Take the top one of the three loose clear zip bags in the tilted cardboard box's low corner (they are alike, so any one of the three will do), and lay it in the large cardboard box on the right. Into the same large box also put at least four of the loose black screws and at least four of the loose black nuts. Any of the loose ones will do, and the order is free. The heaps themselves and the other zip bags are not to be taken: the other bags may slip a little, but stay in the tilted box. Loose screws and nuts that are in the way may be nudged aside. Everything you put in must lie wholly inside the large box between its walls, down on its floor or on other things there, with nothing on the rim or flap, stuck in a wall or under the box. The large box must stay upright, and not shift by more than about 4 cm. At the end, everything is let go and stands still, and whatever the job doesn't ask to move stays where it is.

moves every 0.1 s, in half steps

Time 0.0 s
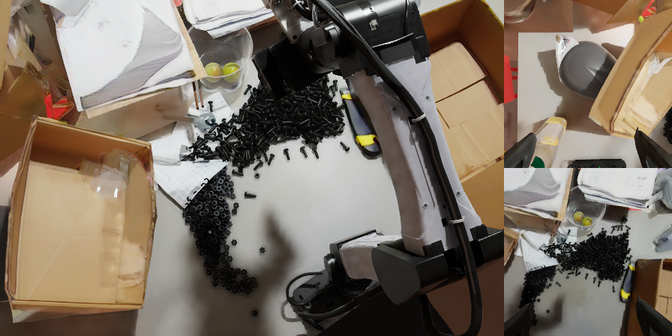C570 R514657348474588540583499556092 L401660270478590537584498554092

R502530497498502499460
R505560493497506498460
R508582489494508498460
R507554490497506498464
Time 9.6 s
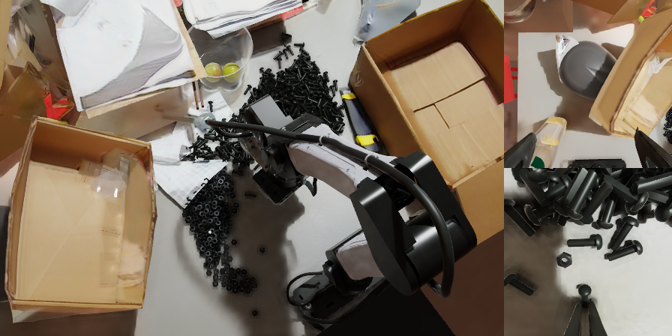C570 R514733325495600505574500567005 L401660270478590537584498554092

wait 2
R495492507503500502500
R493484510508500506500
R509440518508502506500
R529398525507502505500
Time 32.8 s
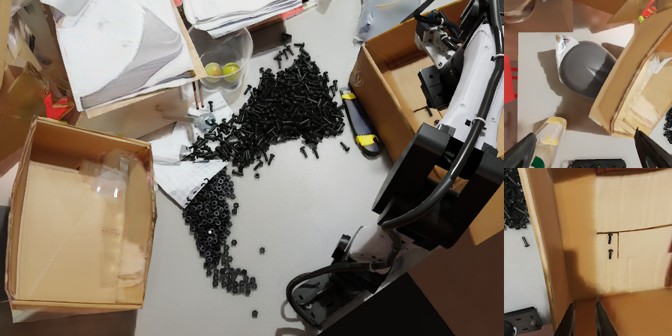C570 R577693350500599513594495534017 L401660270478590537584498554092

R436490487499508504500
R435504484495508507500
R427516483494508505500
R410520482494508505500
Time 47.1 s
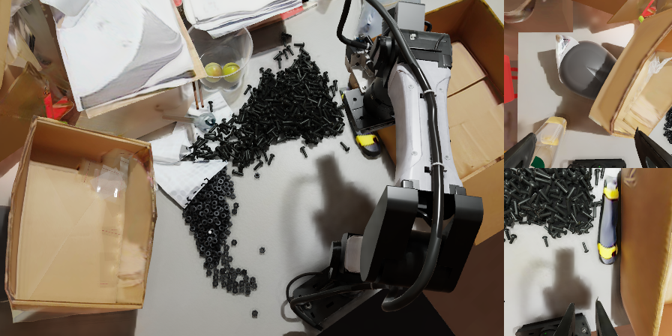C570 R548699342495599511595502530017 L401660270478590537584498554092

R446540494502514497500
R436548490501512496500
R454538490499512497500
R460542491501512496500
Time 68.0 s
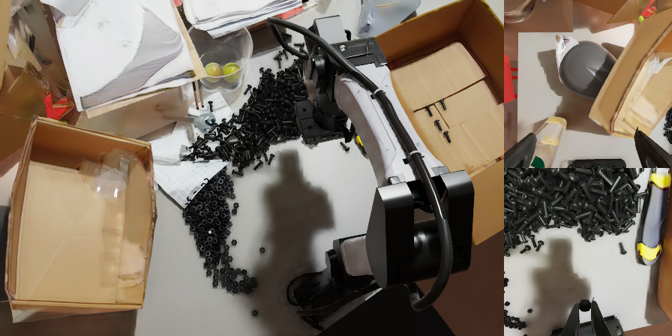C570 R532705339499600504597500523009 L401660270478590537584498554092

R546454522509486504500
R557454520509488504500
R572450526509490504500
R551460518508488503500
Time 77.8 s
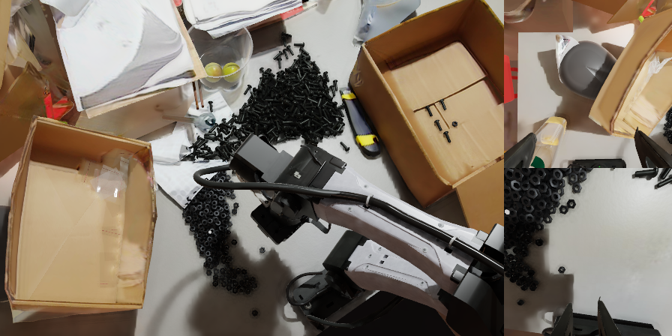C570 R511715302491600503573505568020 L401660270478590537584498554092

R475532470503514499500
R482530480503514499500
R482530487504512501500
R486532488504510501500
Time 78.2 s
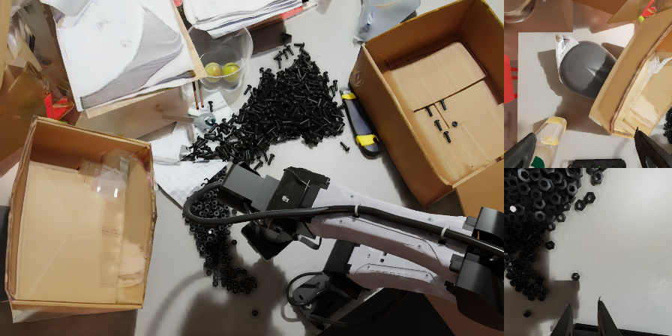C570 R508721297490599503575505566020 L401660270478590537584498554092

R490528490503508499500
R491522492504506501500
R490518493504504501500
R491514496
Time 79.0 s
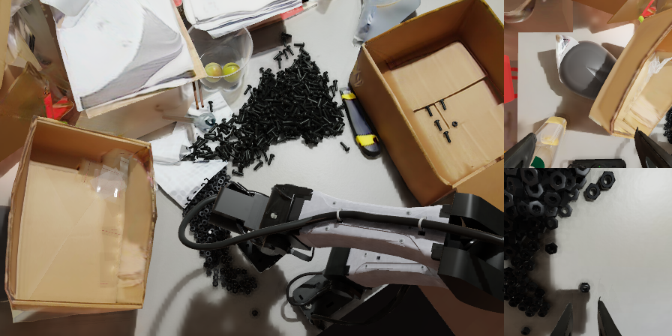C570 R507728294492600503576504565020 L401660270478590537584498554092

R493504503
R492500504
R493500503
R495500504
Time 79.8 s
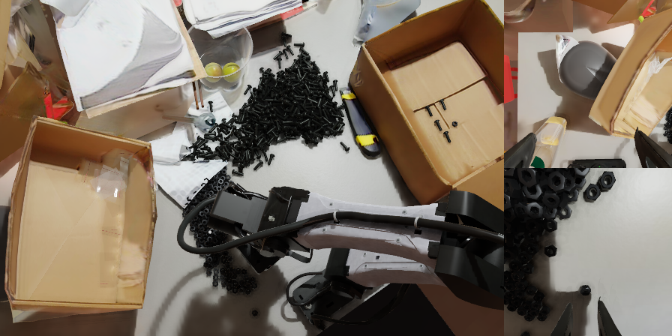C570 R506728294492600505577503564020 L401660270478590537584498554092

hold
hold
hold
R497506501498500499500
R497512501496500495500
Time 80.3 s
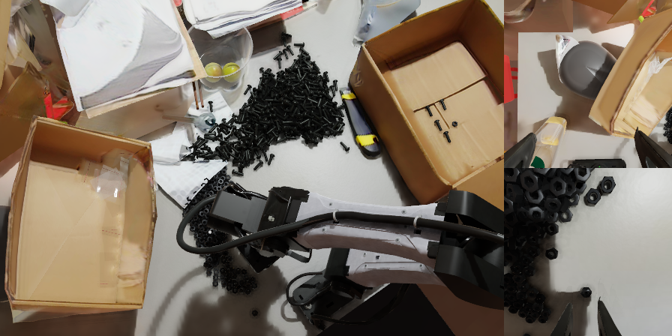C570 R505728295492600505577503564020 L401660270478590537584498554092

R501518498496500492500
R501514498497500493500
R501514498497500493500
R501514498497500493500
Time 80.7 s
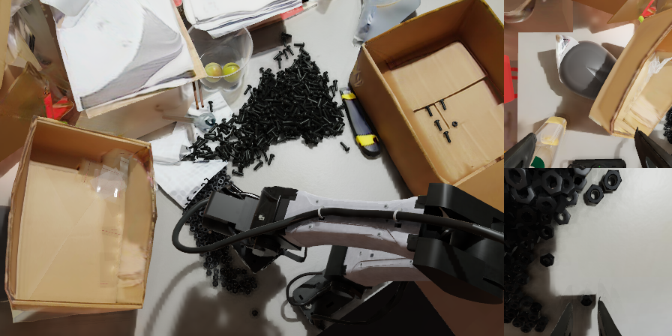C570 R505731295496600504577501564020 L401660270478590537584498554092

R501516498496500492500
R501512498
R501506498
hold
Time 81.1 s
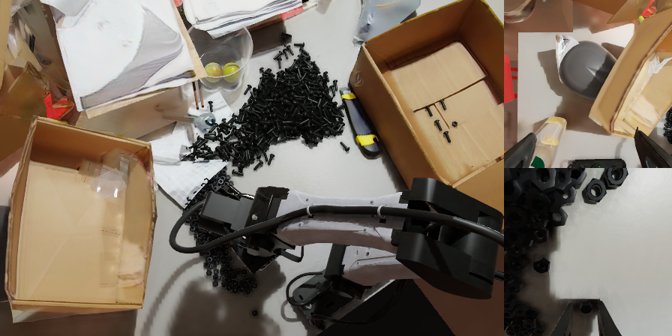C570 R505733295498600503577499564020 L401660270478590537584498554092

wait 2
R501500498498500499495
R501500498498500499495
R501500498498500499492
R501500498498500499493
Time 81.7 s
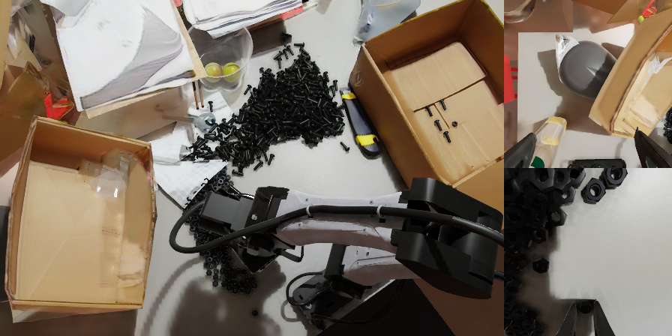C570 R506733295499600503577499564012 L401660270478590537584498554092

R501500498500500500494
R501500498500500500495
R500500500500500500495
R500500500500500500495
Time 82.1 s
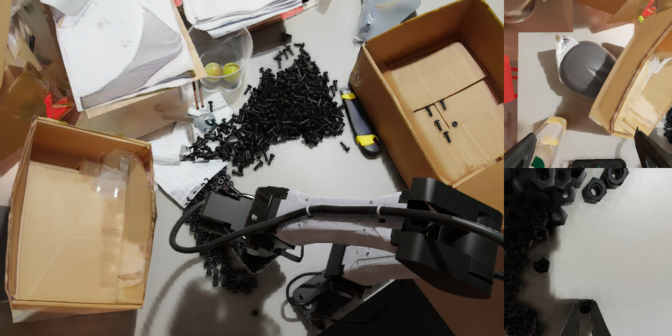C570 R505733294499600503577499564009 L401660270478590537584498554092

R500500500500500500495
R500500500500500500506
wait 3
R494494501501500506500
R491488503503500509500
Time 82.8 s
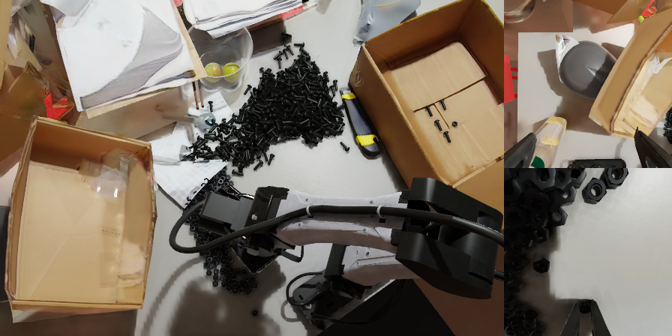C570 R505732295498600503577500564009 L401660270478590537584498554092

R499444516503500509500
R511404527501500506500
R516382555502500508500
R514380575505498513500
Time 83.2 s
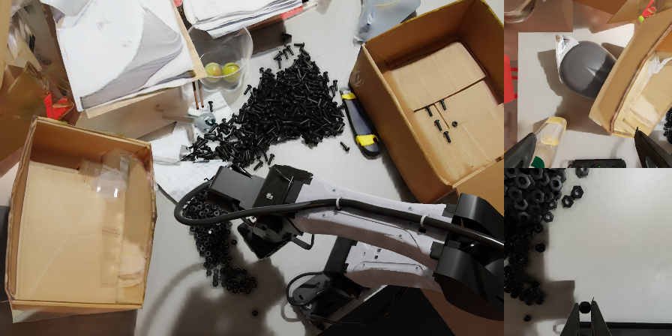C570 R510719300498600503581500559009 L401660270478590537584498554092

R537396584505496511500
R549406587506490509500
R550426579506486509500
R545440568507482507500
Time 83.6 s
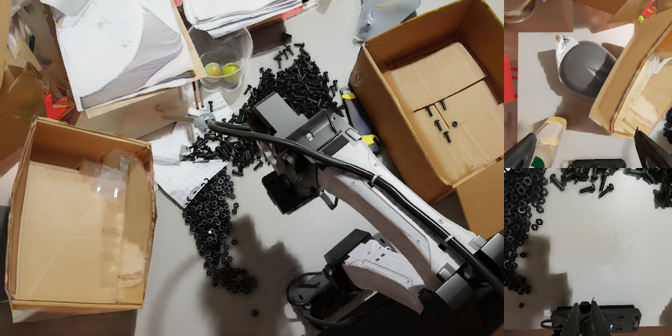C570 R519705314496600506584500554009 L401660270478590537584498554092

R545450558505482506500
R530462541504484505500
R536466540505486503500
R544466542505488503500
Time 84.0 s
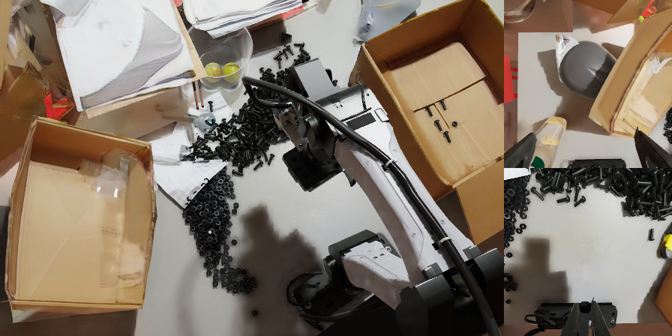C570 R527700321496600507584500555009 L401660270478590537584498554092

R554462552506492502500
R539468539505490503500
R543472537505488503500
R551472538503490502500
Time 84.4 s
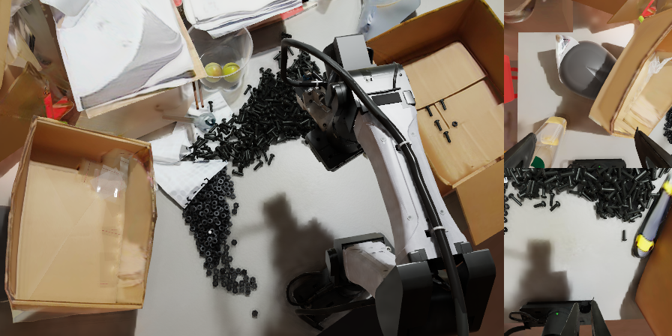C570 R536697328496600508584499554009 L401660270478590537584498554092

R563470546504492501500
R545474534504490501500
R547478530504490501500
R558478533504492501500
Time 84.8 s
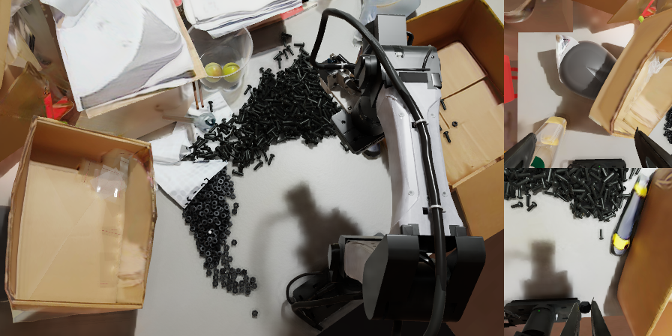C570 R545694334498600509584497554009 L401660270478590537584498554092

R570478539504496501500
R551482528503494502500
R552484527503492502500
R561486528503494502500
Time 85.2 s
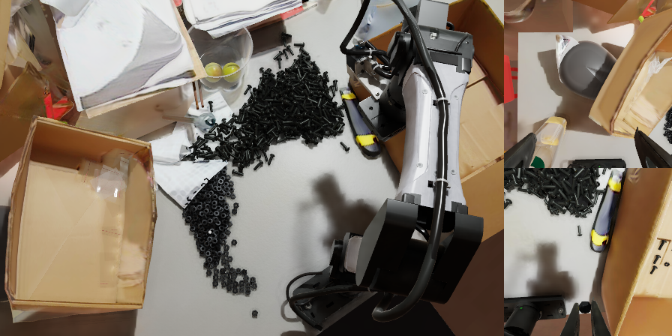C570 R556693339499600509585497552009 L401660270478590537584498554092

R576486531
R554488523503494502500
R556492522504494501500
R564494523504494501500
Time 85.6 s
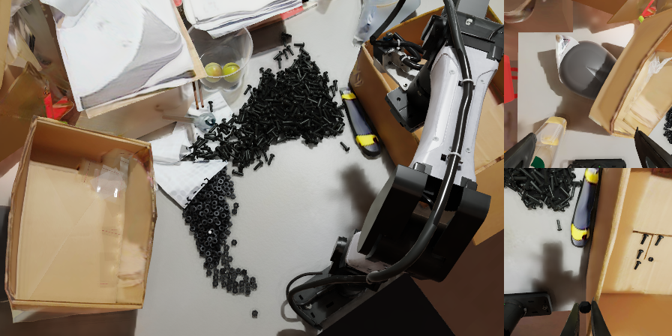C570 R566693341499600507586497551009 L401660270478590537584498554092

R582498525502498501500
R562498523
R561504518504494501500
R568506518504496501500
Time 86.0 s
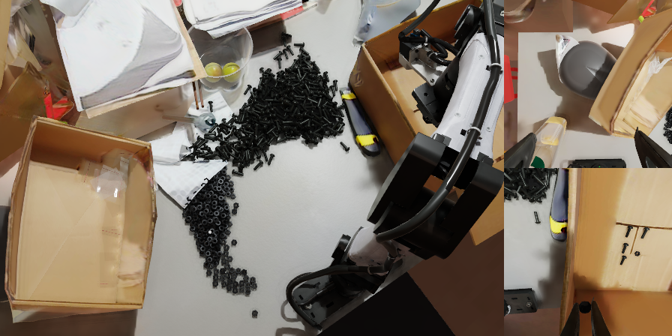C570 R577695344499600505587499550009 L401660270478590537584498554092

R583512517
R563510515
R558518511503496502500
R561526511
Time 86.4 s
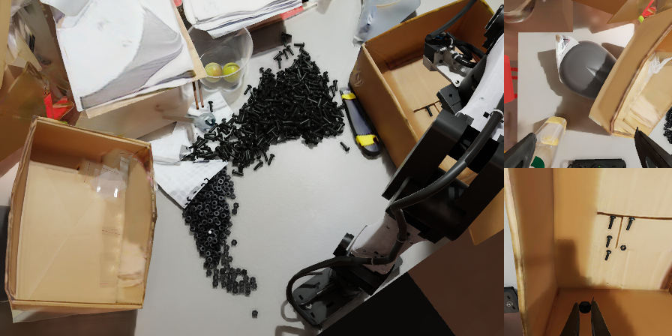C570 R588699345498600504587500549009 L401660270478590537584498554092

R574538510503500502500
R553528505
R545536505
R544546506506496502500
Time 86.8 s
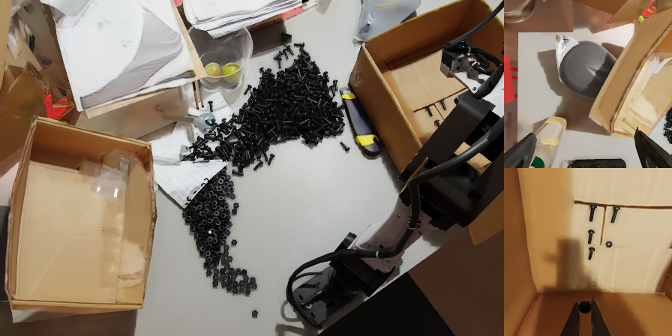C570 R597706346499600505588499548009 L401660270478590537584498554092

R543562498502496504500
R526558491500496507500
R511554491500496507500
R506546495501496506500
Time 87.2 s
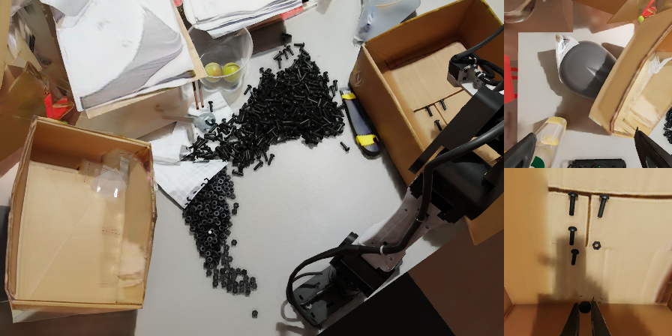C570 R602714346499600505587498549009 L401660270478590537584498554092

R505546493501498506500
R503542492500498507500
R502536494501498506500
R501530496
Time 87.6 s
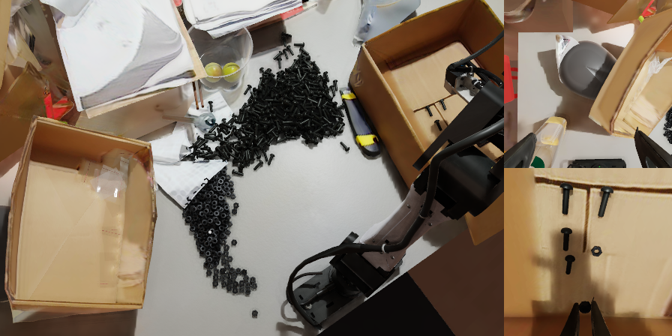C570 R603720345499600505587499549009 L401660270478590537584498554092

R499526494
R500526493501500506500
R502526494
R502526494500500507500
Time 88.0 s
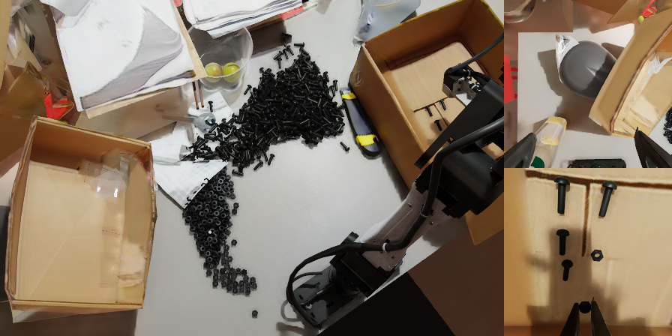C570 R603723345499600505587499549009 L401660270478590537584498554092

R499520494501498506500
R499514494
R499510494
R499506497
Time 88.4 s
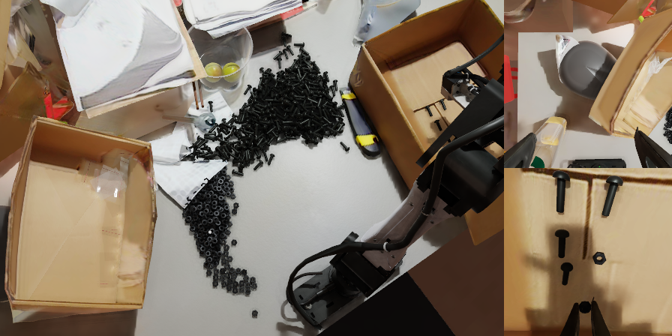C570 R603725345498600504587499550009 L401660270478590537584498554092

R499506497
R499506497
R499506497
R498504499
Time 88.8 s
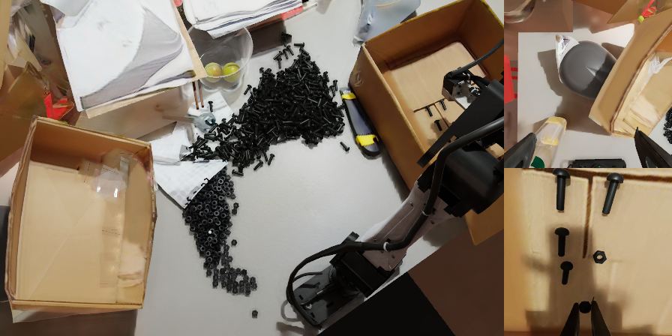C570 R603725345497600505587500550009 L401660270478590537584498554092

hold
hold
hold
hold
hold
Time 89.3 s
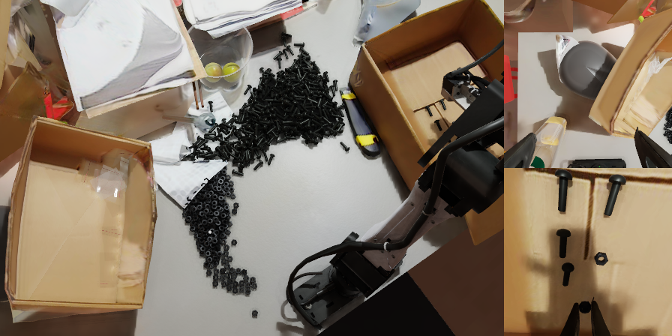C570 R603725345496600506587500550009 L401660270478590537584498554092

R501500498500502500514
R501500498500502500511
R501500498500502500506
hold
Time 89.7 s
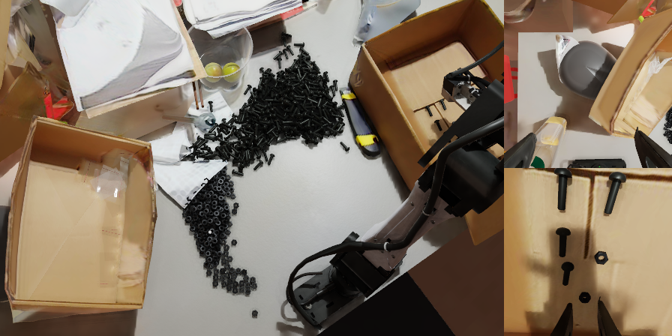C570 R603725345496600506587500550020 L401660270478590537584498554092

hold
hold
R493454503
R485408507
R471372521
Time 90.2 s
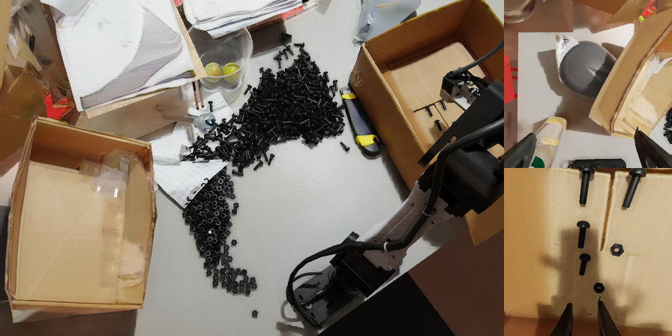C570 R601721342491600501587507549020 L401660270478590537584498554092

R461352541511502488500
R431362547512502486500
R410380545512506489500
R408410531511508491500
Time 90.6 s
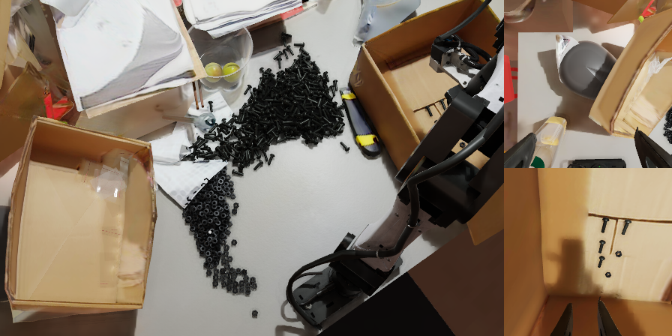C570 R589703348494600503587503550020 L401660270478590537584498554092

R415428524511510491500
R416438515509510494500
R439456504505510496500
R436466497504510498500
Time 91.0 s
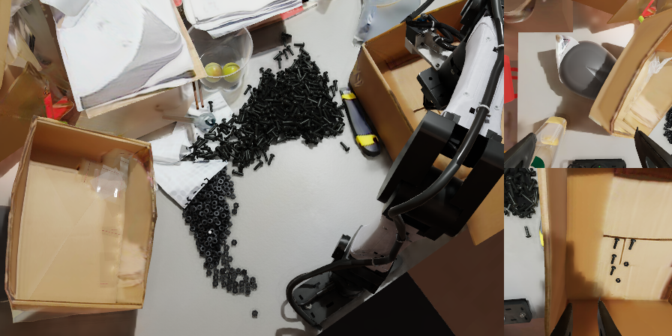C570 R577695351497600508588499548020 L401660270478590537584498554092

R426472490504508498500
R410470489504506498500
R434472490504506498500
R435476484504508498500
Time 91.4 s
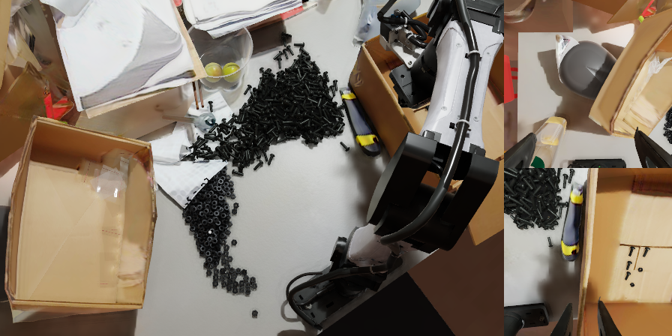C570 R566693350497600509588499547020 L401660270478590537584498554092

R428482477503508499500
R413480474503508499500
R439478479503508499500
R439484475501510498500
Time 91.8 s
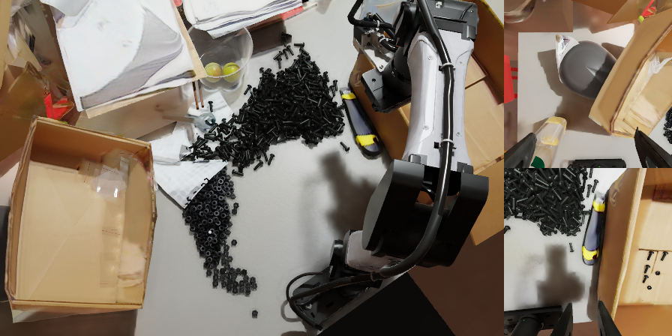C570 R554691348496599510589499545020 L401660270478590537584498554092

R432490468500508500500
R417490462500506500500
R443486470503508499500
R446488465503510499500
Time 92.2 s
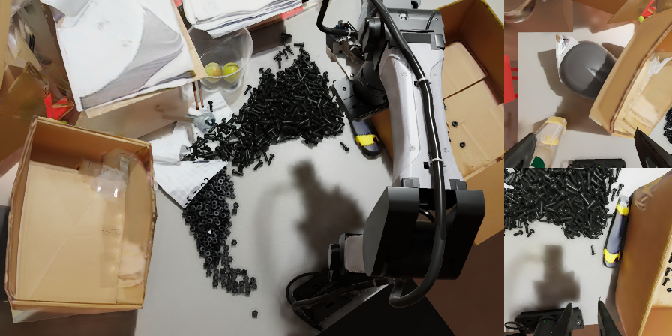C570 R543691344494599509589501545020 L401660270478590537584498554092

R442494457500510500500
R428496450500508500500
R450494463500510500500
R454496458500510500500
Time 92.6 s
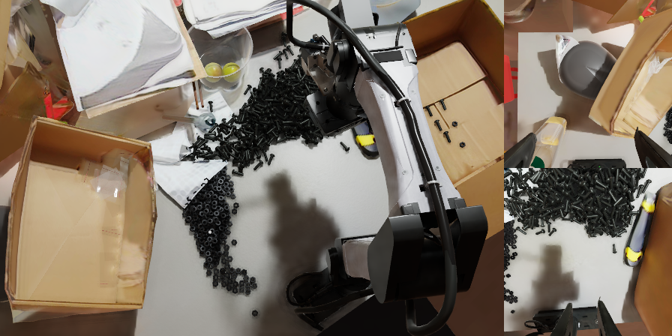C570 R532692338493599508590503544020 L401660270478590537584498554092

R449498450500510500500
R438500442500508500500
R458496459500510500500
R462500454498512499500
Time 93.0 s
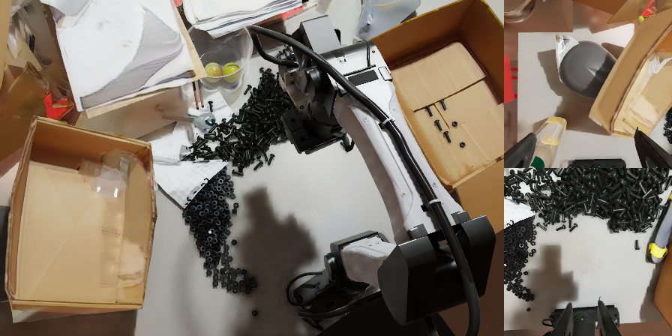C570 R523693331491599507590505543020 L401660270478590537584498554092

R458506444498512499500
R449508433498510499500
R467502453500512500500
R470504452501512498500
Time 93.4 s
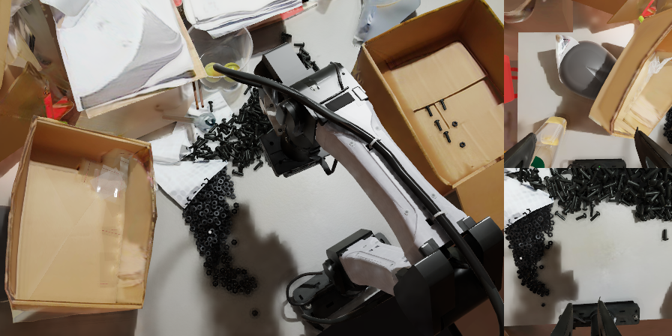C570 R515695321491600503591507541020 L401660270478590537584498554092

R466508444501512498500
R459510433501510498500
R474506457503512499500
R478508455503514499500
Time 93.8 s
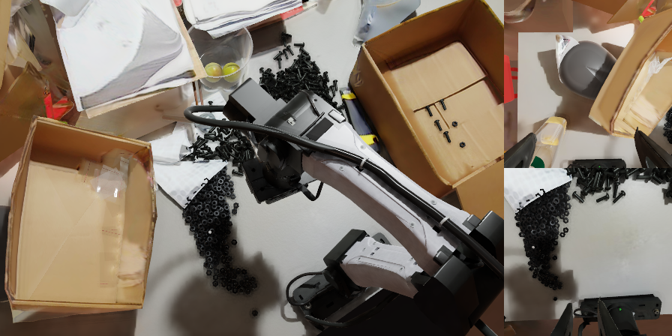C570 R509698311492600500591508540020 L401660270478590537584498554092

R476512447504512498500
R471516433503512499500
R481510457506514499500
R486514456506516499500
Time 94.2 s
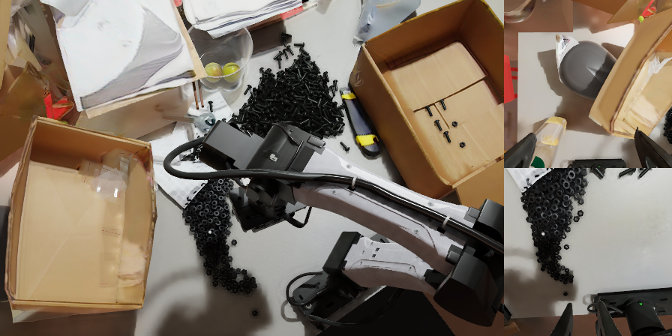C570 R504702301493600498592507539020 L401660270478590537584498554092

R485518448506514499500
R484524433506512499500
R489514456506514502500
R494518457506516502500
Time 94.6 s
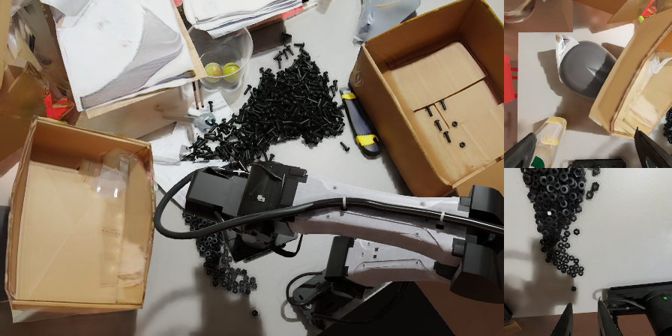C570 R501706290494600497592507538020 L401660270478590537584498554092

R494524449508512503500
R496532436507510500500
R499520460507512500500
R501526464507514500500
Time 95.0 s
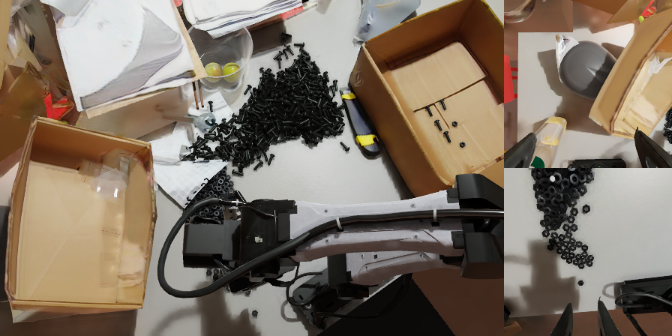C570 R500711280494600497593506537020 L401660270478590537584498554092

R501536457509512501500
R507544449507508500500
R507532466507510500500
R505530479509512501500
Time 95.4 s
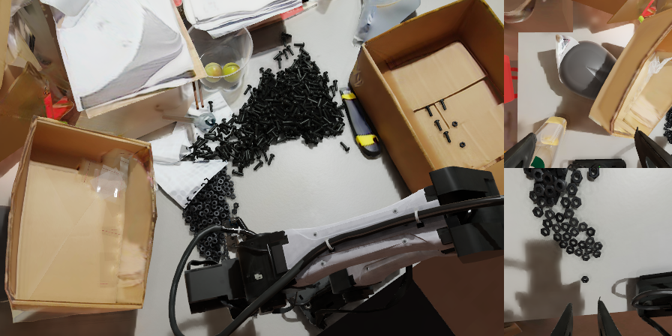C570 R501718272495600497593506536020 L401660270478590537584498554092

R502530487508510503500
R504532491508506503500
R505526493508504503500
R503520495508502503500
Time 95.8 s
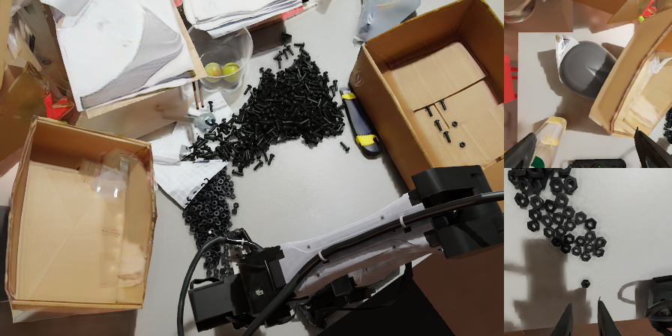C570 R502724268495600497594505534020 L401660270478590537584498554092

R499516497508502503500
R498512499508502503500
R498512499509502504500
R498512499509500504500
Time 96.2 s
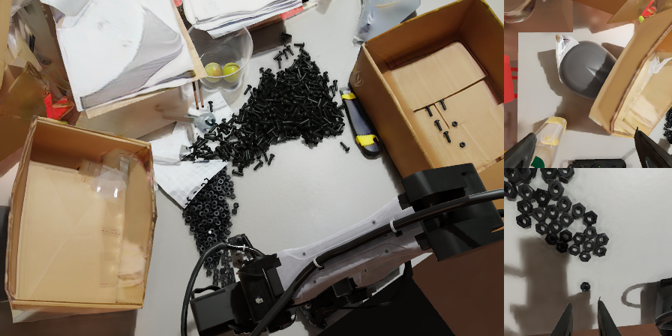C570 R502727267496600498594505533020 L401660270478590537584498554092

R498512499508500503500
R498506503507500505500
R498502506507500505500
R497498505507500505500
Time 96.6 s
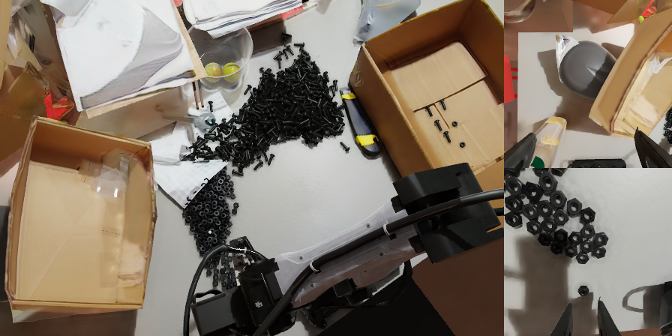C570 R503728267496600498594504533020 L401660270478590537584498554092

R495496504507498505500
R494496505507498507500
R495496504508498506500
R494496505507500505500
